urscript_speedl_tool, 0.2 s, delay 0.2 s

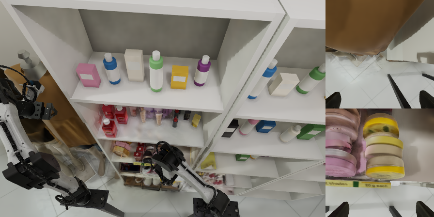R 72 1223 369, 12 80 59, 99 -13 -3, 80. L -493 653 426, 6 88 47, 100 -2 -9, 94. Camera 1315, 2 82 57, 100 -2 0

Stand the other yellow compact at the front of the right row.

speedl(in_tool([0.010, -0.083, -0.078, 0.12, 0.41, 0.02]), a=5) # right
rq_move(43) # right
speedl(in_tool([0.000, 0.000, 0.000, 0.00, 0.00, 0.00]), a=5) # left
rq_move(0) # left
